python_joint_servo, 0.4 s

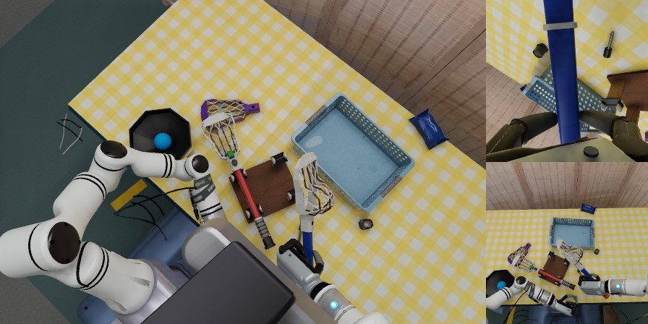R joints 102 -62 -59 -110 -102 76 -63, 315 -133 191, 70 -5 -71, -38 82 -43, 21, tips -10 78 127, -9 124 134, -15 89 80, -33 88 75, -52 93 72. L joints -44 -114 -43 -56 32 -69 207, 215 -67 73, 56 -69 -46, -80 -59 -9, 14, tips -7 81 127, -5 121 134, 5 90 80, 22 91 75, 41 97 72. Camera 210 -18 1110, 17 16 -97, 67 -74 0
right.servo_j([1.778, -1.088, -1.031, -1.921, -1.778, 1.332, -1.106])
right.gripper.move(0.021)
right.move_thumb(-0.010, 0.078, 0.127)
right.move_index(-0.009, 0.124, 0.134)
right.move_middle(-0.015, 0.089, 0.080)
right.move_ring(-0.033, 0.088, 0.075)
right.move_little(-0.052, 0.093, 0.072)
left.servo_j([-0.759, -1.990, -0.754, -0.979, 0.563, -1.206, 3.615])
left.gripper.move(0.014)
left.move_thumb(-0.007, 0.081, 0.127)
left.move_index(-0.005, 0.121, 0.134)
left.move_middle(0.005, 0.090, 0.080)
left.move_ring(0.022, 0.091, 0.075)
left.move_little(0.041, 0.097, 0.072)

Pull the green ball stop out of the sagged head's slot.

right.gripper.move(0.000)
left.servo_j([-0.797, -2.037, -0.738, -0.918, 0.511, -1.138, 3.451])
left.gripper.move(0.000)
